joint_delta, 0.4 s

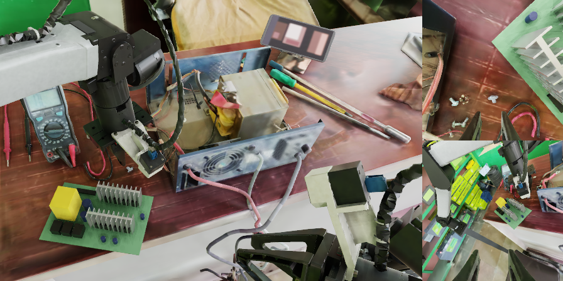R joints 120 64 48 -37 64 84, 6 -109 238, 64 68 -36, 47 -71 -53, 34. L joints -52 145 132 -78 9 102, 280 4 42, -14 -8 -99, -45 89 -1, 25. Camera -81 3 573, 55 -25 -80, -26 -96 12

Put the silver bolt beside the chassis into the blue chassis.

R500500500500500500501 L488501454546483489501
